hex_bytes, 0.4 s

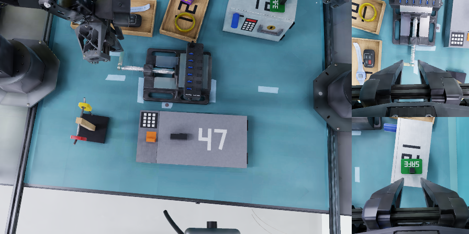R 320 605 447, -50 86 7, 8 -4 100, 30. L -127 607 301, 42 91 1, 1 0 -100, 25. Camera 790, 1 98 20, 100 -1 0

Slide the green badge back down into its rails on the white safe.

7F68078027FB7FA7FB913800800800800800800A89
